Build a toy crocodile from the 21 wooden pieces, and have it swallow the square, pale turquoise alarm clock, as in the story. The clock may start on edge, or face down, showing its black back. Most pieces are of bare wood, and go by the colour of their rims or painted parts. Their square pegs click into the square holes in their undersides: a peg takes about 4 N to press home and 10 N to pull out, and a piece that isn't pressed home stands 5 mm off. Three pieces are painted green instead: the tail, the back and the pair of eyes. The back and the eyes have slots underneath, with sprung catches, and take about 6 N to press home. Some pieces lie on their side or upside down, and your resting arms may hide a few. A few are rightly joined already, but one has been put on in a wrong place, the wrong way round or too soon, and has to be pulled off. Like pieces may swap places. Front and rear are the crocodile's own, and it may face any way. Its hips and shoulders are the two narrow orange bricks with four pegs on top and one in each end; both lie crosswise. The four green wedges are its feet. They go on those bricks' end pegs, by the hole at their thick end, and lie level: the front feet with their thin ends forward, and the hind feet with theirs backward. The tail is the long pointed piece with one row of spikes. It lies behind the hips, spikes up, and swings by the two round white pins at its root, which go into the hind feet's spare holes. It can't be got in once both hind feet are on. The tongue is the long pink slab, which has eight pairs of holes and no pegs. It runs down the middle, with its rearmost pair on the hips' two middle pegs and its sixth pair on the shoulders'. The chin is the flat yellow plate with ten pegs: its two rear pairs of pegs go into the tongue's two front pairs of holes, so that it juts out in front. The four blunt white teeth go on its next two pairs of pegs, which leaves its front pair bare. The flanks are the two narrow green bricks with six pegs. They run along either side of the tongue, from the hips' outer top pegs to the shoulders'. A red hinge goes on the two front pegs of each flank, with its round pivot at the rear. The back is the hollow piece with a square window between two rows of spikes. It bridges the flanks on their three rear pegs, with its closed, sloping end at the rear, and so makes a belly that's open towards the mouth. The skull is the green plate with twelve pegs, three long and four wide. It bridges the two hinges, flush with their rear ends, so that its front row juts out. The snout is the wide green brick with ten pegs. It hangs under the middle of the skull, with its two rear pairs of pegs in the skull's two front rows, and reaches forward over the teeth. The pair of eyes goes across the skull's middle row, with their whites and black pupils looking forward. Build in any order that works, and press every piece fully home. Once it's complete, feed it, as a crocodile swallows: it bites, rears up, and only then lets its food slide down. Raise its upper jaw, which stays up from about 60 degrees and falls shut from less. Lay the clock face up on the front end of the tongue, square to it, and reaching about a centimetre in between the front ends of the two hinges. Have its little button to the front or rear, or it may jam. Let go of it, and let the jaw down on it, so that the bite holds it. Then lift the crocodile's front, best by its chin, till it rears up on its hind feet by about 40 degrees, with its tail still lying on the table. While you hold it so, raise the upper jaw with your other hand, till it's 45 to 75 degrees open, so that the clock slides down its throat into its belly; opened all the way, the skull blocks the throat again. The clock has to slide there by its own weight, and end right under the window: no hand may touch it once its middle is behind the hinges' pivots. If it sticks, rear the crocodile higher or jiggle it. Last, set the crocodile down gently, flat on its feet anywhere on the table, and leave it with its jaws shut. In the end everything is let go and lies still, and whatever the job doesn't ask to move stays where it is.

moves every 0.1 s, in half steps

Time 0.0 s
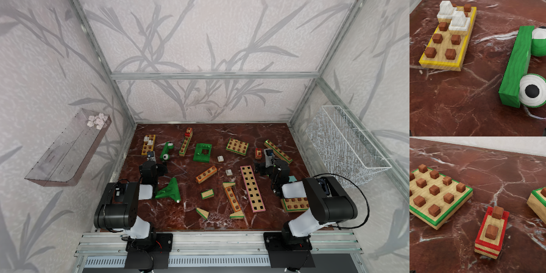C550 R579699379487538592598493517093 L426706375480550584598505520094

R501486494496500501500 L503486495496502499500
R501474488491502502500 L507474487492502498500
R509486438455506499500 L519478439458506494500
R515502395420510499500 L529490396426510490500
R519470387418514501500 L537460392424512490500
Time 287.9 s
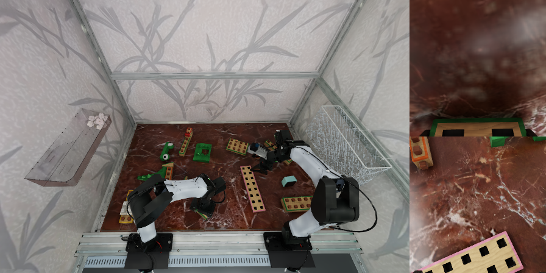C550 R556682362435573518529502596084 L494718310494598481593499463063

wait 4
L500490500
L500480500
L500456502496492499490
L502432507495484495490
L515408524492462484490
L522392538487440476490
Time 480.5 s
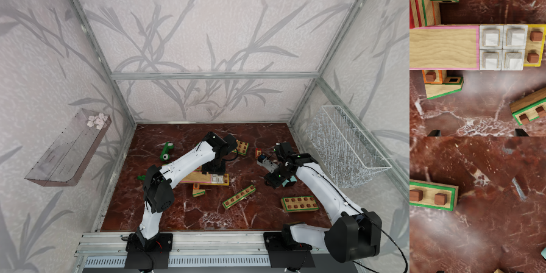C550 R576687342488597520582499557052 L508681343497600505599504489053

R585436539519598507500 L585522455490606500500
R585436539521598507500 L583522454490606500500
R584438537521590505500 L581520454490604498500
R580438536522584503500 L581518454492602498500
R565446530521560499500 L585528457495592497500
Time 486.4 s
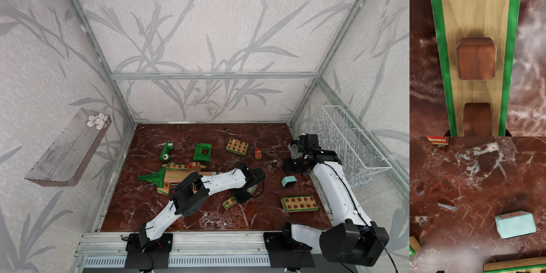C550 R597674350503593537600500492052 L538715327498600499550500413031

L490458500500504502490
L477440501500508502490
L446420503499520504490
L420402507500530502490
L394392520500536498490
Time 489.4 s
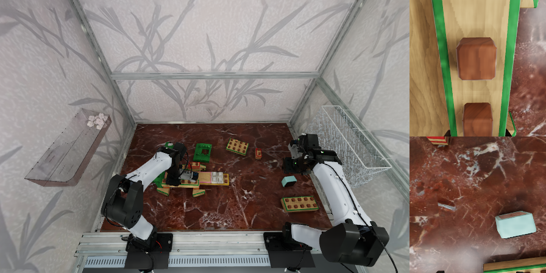C550 R597674350503593537600500492052 L461702343498600499496499400031

hold
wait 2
L500502502
L501506504502500500490
L501512504
L500516502
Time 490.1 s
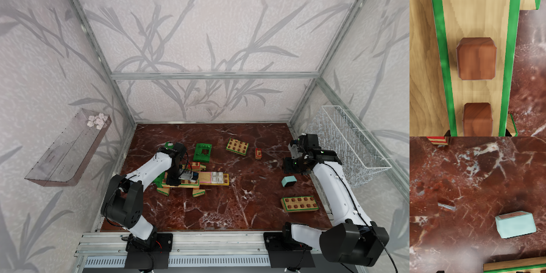C550 R597674350503593537600500492052 L461703343499600499496499400031

L500514500
L500510500
L501506504
L500504508
L501502513
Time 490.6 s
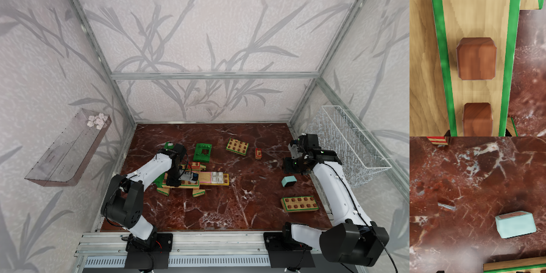C550 R597674350503593537600500492052 L461705343499600500496500400031

L502502517504500501490
L502500517
L502500519
L501502515
L501506515
L501508513
L500510510
L500510510
L500510508
L499512506497500503490
L497516503497500505490
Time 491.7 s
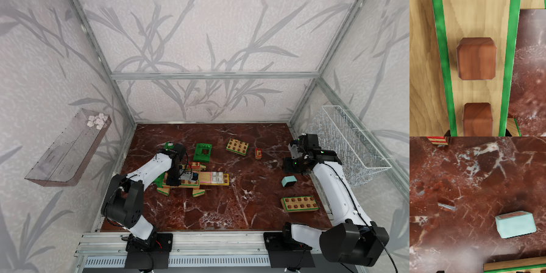C550 R597674350503593537600500492052 L461705344499600500496500400031

L496516501495500505490
L496512501
L498504501
L500500500502500500490
L500498498
L501496496
L501496496
L501496496
L501496496
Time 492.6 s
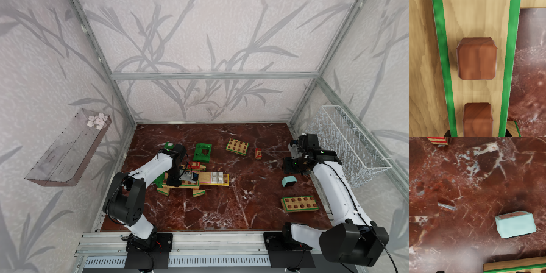C550 R597674350503593537600500492052 L461706344498600499496499400031

L501496496
L500496498
L499496498
L499496498
L499496498
hold
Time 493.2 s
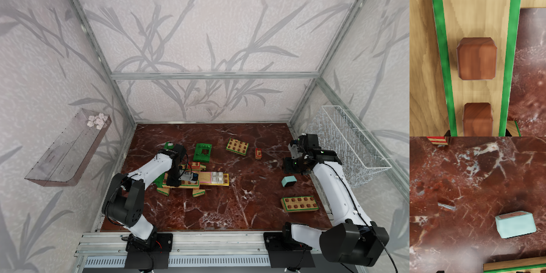C550 R597674350503593537600500492052 L461706344499600500496500400031

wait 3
L494516492495500503490
L491532486490500506490
L485542478487500509490
L479548468481500512490
L472558456475500517490
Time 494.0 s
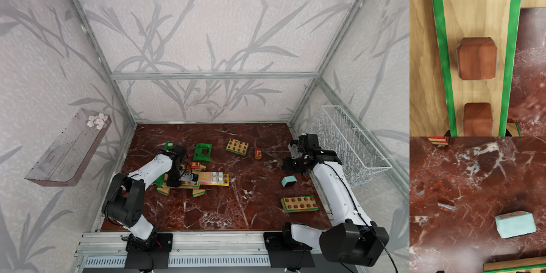C550 R597674350503593537600500492052 L461707344499600501496501400031

L466566444469500519490
L466562444469500519490
L466558444469502519490
L466558444469502519490
L466558444469502519490
L476542461476502513490
L487526476486502507490
L495512488491502504490
L502496500498500500490
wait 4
R497504520502506500500 L500502500500500498514
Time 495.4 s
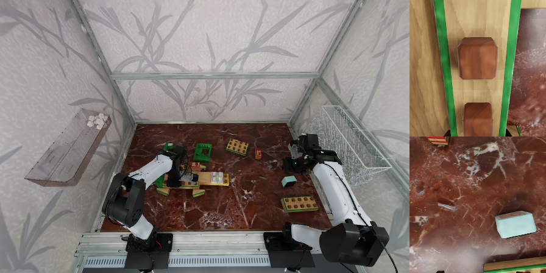C550 R597674350503593537600500492052 L461708343498600500497500400031

R494510540502510500500 L501504502503500497506
R484526574498510501500 L503504503505500497505
R473540603495510503500 L503504503
R464548625493510502500 L501496502
R460550632495510503500 L501488502
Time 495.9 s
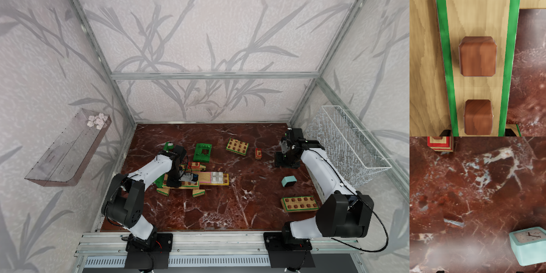C550 R592683363502596528599501490052 L461707343499600501497501400037

R457550634494510501500 L500470500500500498500
R456554629491510502500 L499452498
R459554628492508500500 L501448502
R460558624492508500500 L501456502
R467556601494506501500 L500476500
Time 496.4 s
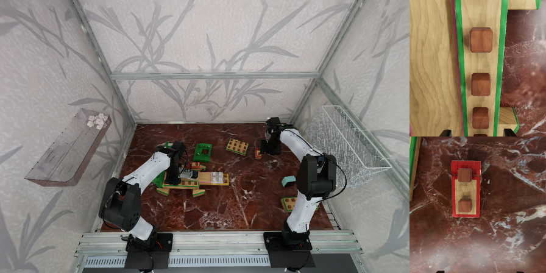C550 R583695388501598521599501488052 L461699344499600502497502400037

R475554578496504499500 L500492500
R486544540
R492532523496502499500
R497518514 L503500505
R497514514 L502500507
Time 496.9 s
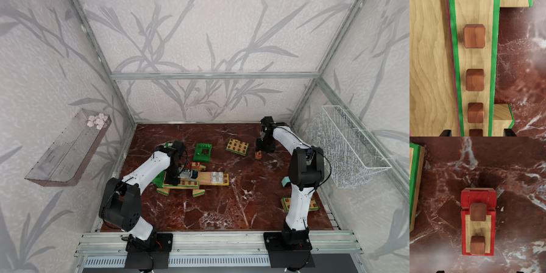C550 R581702394501598518599501487052 L461698343498600500497500400037

R497510512 L502500507
R497510512 L502500507
R497510512 L505500505
R497510512 L505500505
R498510510 L505500505
R499506504 L503500503
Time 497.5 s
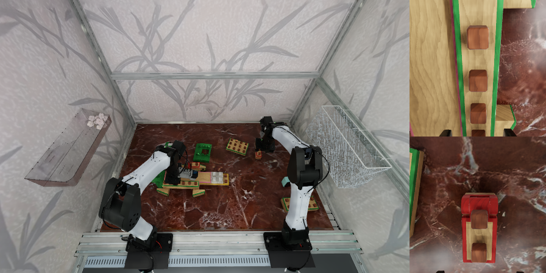C550 R581703395502598518599501487052 L461698343499600501497501400037

hold
hold
hold
hold
hold
R500508510504500499500
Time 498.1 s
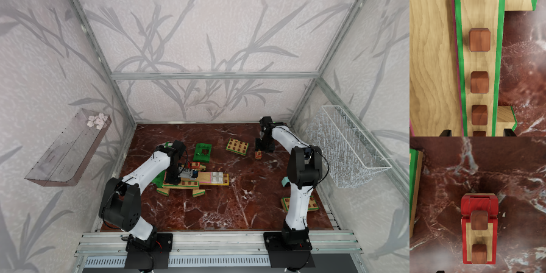C550 R581703395502598518599500486052 L461698344499600501497501400037

R497516520508500500500
R497534520508500500500
R499552512
R502562500
R502564492494500501500
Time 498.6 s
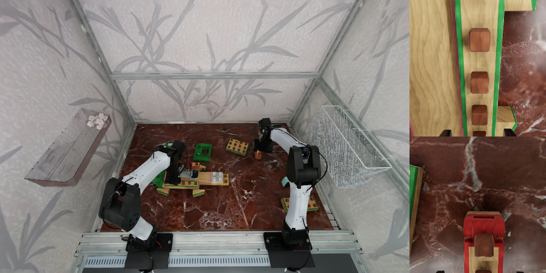C550 R580708398502597522599501486052 L462698344499600501497501400037

R503552488494500501500
R503542486494500501500
R504530484494500501500
R503524486
R503520488
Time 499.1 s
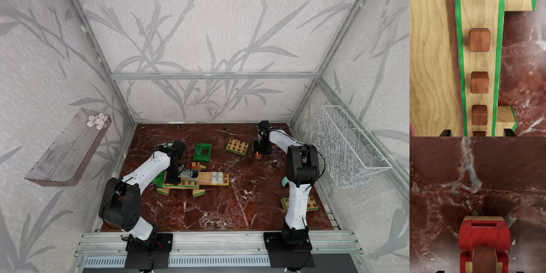C550 R580712398502598521599501486052 L462698344499600501497501400037

R503520486
R503520486494500501500
R503518486
R503516486
R502512490
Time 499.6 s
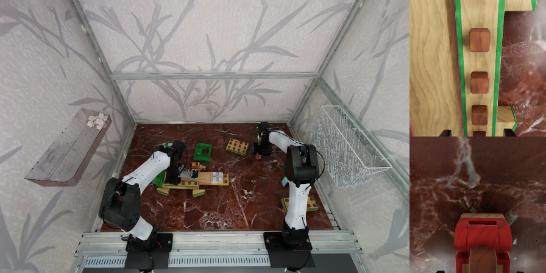C550 R581714397502598519599500486052 L462698344499600501497501400037

R501504496
hold
hold
R500498500500500500460
R500498500500500500460
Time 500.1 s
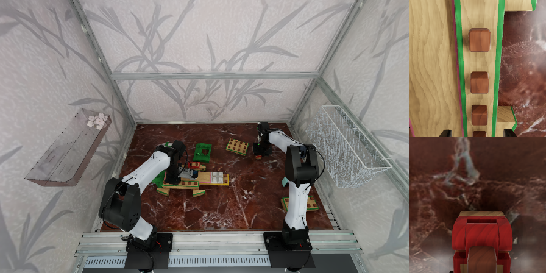C550 R581715397502598519599500486032 L462698344499600501497501400037

R500498500500500500467
R500498500500500500471
R500498500500500500471
R500500500500500500471
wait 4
R500490500 L494484501502492499500
R500480500 L487468501504484499500
R490458489498494500490 L470432489500454498500
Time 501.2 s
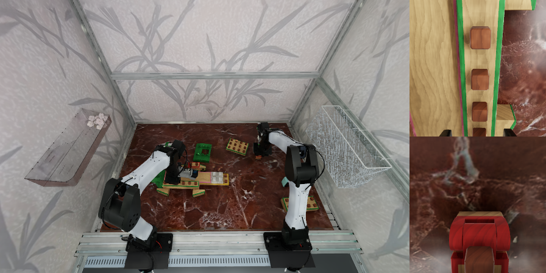C550 R581714396503598518599500486031 L461696344500600502499502400037

R482434481496488499490 L455400475498426500500
R453412464496470499490 L446388485503410495500
R426392449496454499490 L448394496508406492500
R398378438501440502490 L445428505513404487500
R384372437505434503490 L447454514516402485500
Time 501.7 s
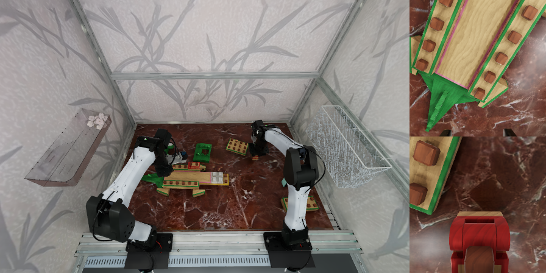C550 R569704388501599513600498508031 L452677346502599512548509413037

R377386439509432504490 L445478513516402483500
R374404441509430504490 L445490515519402482500
R370432435509428506490 L441500513517402480500
R367450431507426506490 L443502515519402480500
R366458424507426506490 L442500519522404479500
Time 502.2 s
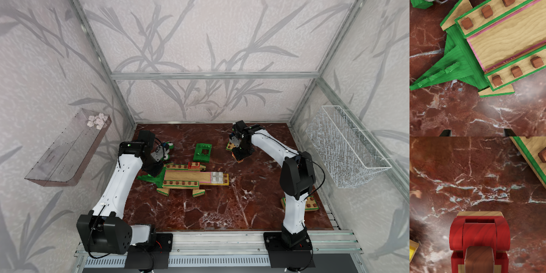C550 R544694378494599514589499546031 L441675346502598521586509451037

R367464418505424505490 L443500521522406479500
R370466417505424505490 L442502519521412480500
R372466417503424505490 L447502516521420480500
R371466419502424507490 L458504510515442487500
R369474421501424506490 L468502507512462493500
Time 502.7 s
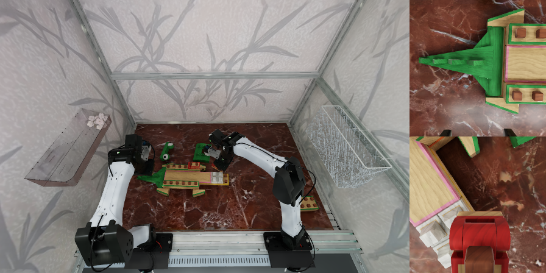C550 R513691360486598510552499585031 L431675346498595530600501501037

R372490417498426501490 L482502508509478496500
R374498416496426499490 L488504507507486498500
R382500428498434501490 L492504508506490499500
R389498438499442506490 L492502508506492499500
R422504458501460506490 L492502506506494501500
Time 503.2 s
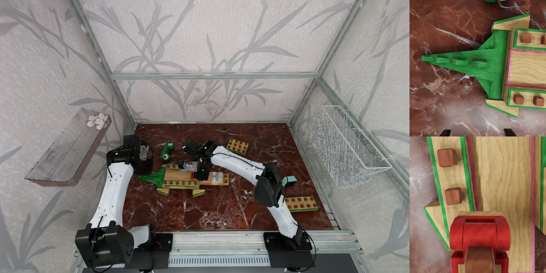C550 R487692346482598504512499599031 L429675346498595532600500506037

R446510475501476506490 L492502506504494501500
R477512484499488504490 L494500507504494501500
R487508493497494503490 L495500505
R491502496 L495502503
R494502492 L496502501
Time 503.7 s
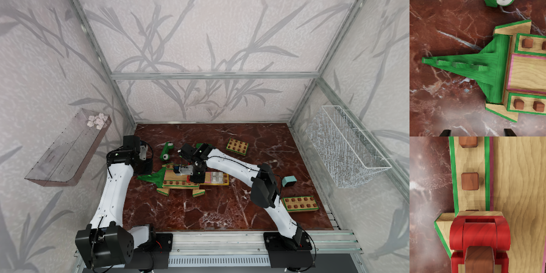C550 R484694344482598503506498600031 L429676347498594533600499509037

R493502494
R493502494
R493502494
R493502494
R493500494
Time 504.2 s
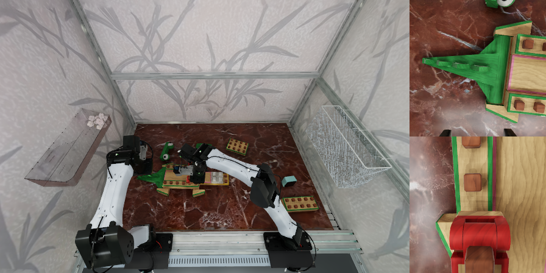C550 R484695343481598502506499600031 L429676347498594534600499509037

R495500497
R497500497
hold
hold
hold
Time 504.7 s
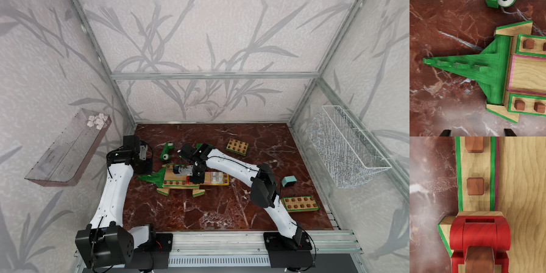C550 R483694343480598501505500600031 L429676347497594533600500509037

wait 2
R499502498
R499502498502500500490
R497504495
R499504494
R500496498502500500490
R502494499
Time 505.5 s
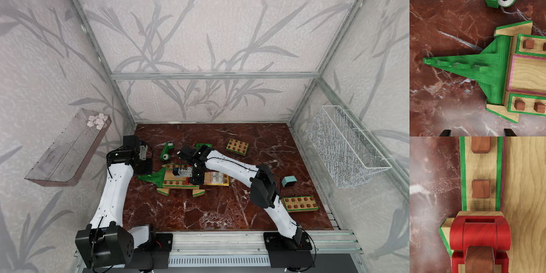C550 R483696342480598501504500600031 L429676347497594533600500509037

R502494499
R502494499
R502494499
R502494499
R502494499
R502494499
R502494499
R500490498
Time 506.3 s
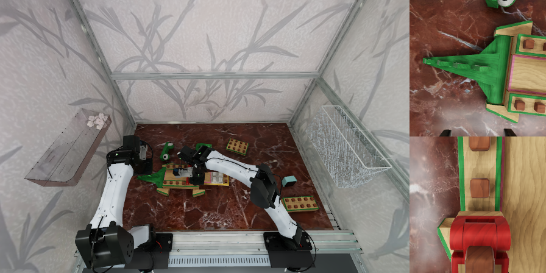C550 R483697342481598501504500600031 L429676347497594533600500509037

R500490498
R500488498
R500490498
R500490498
R500490498
R498490500
R498490500
R512524495496500493490
R525560490492500484490
R544586482486500472490
R564610474481500460490
R587632463476500447490
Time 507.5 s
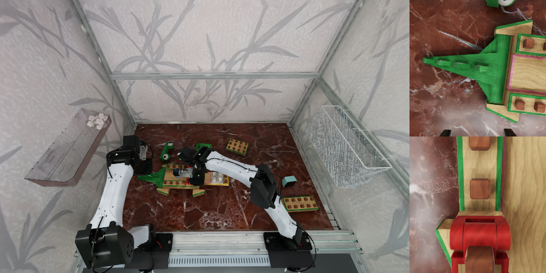C550 R483698342481598502504499600031 L429676347497594533600500509037

R610658453468500435490
R610654453468500435490
R500500500500500500490
R500500500500500500490
R502504500
R502504499
R502504499499500498522
R502506500499500498522
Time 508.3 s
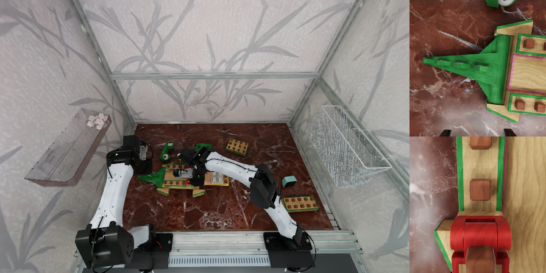C550 R483699342482598501504499600042 L429676347497594533600500509037

R502504500499500498520
R499506504
R500506508
R500506508
R500496508
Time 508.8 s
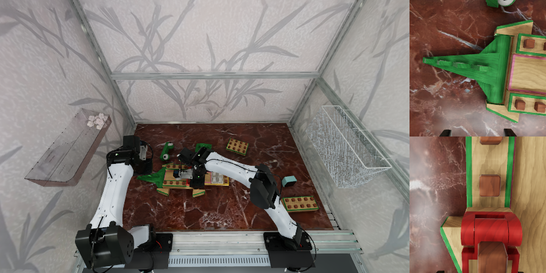C550 R484698341483598501503500600052 L429676347497594533600500509037

R501486506
R508466502
R519454498497500495500
R522448501495498495519
R520444509497498497519
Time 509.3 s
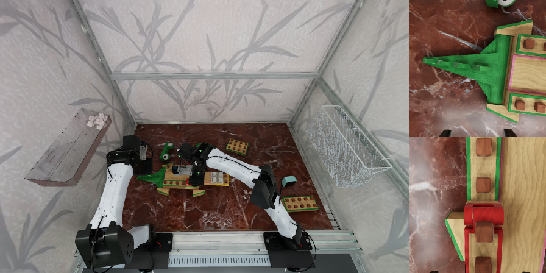C550 R483688342479598503503498600065 L429675347497594533600500509037

R511460530496496507525
R503478546494494515515
R502494579493496529512
R497498606492498541500
R503504630496500550500
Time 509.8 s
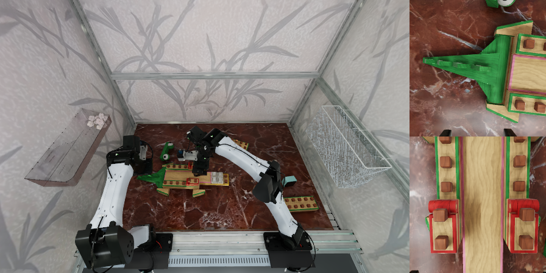C550 R486678356463593502506500600089 L429675347497594533600500509037

R509508642498500557500
R515512643503498556500
R515500643509498558500
R511508641516498553500
R513532635515498547500
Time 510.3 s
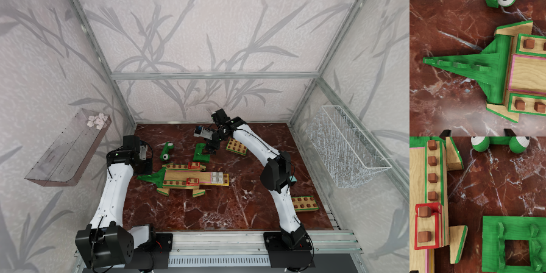C550 R495675385436576510514498599089 L429675347497594533600500509037

R512582612509498531500
R510616593505498520500
R502630560500498508500
R495628536497498503500
R488600514496496501500
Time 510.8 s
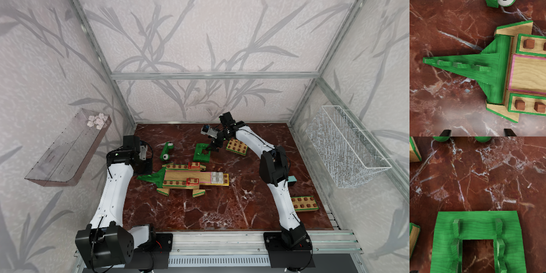C550 R500691400430570513517498598089 L429675347497594533600500509037

R489578502494496501500
R492556500496496501500
R493546496496496501500
R493546496494496501500
R493546494494496501500
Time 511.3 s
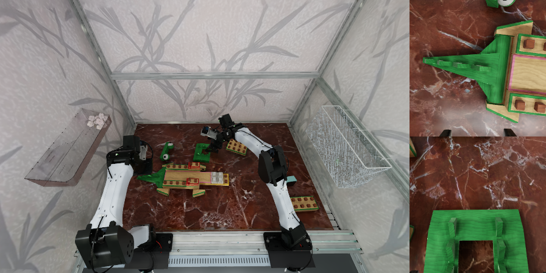C550 R499694400430570513517498599089 L429676347497594533600500509037

R493546494494496501500
R495544495494496499500
R495542495494496499500
R497528495
R497510497
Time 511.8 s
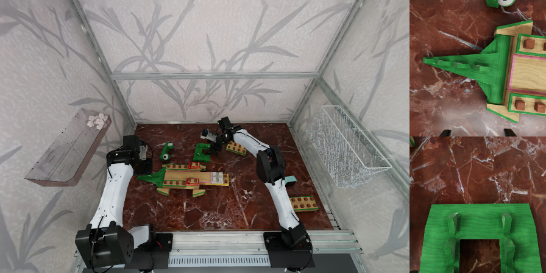C550 R499700400430571510516502599089 L429676347497594533600500509037

R498496500
R498492501
R498494500
R500494500
R500494500
R500496500
R500496500
R500496500
R502496500
R502496500
R494500507503502503500
R487506513507502504500
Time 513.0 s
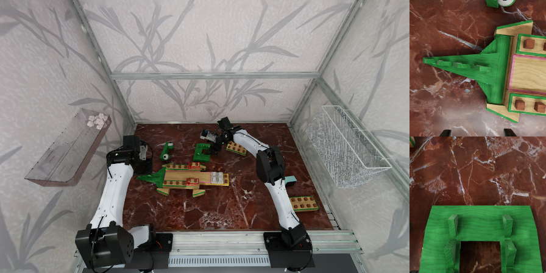C550 R498700400430570510515501599089 L429676347497594533600500509037

R481518512507502504500
R477530511505502503500
R480544505
R485554504496504499500
R493556502495504497500
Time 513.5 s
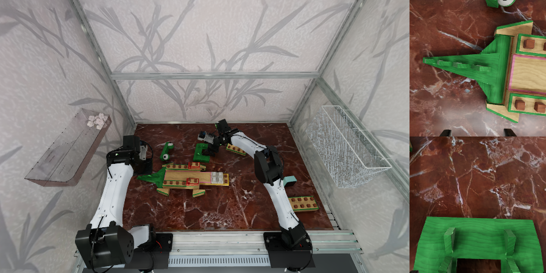C550 R494703400428568512513497599089 L429676347497594533600500509037

R498552501493504496500
R501536502495504497500
R501526504495504497500
R501524504497504497500
R501522502497504497500
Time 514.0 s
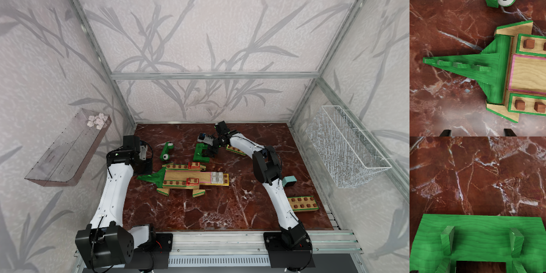C550 R494707400428569511513498599089 L429676347497594533600500509037

R501520504497504497500
R501520504497504497500
R503518503497504497500
R503512505
R501500506
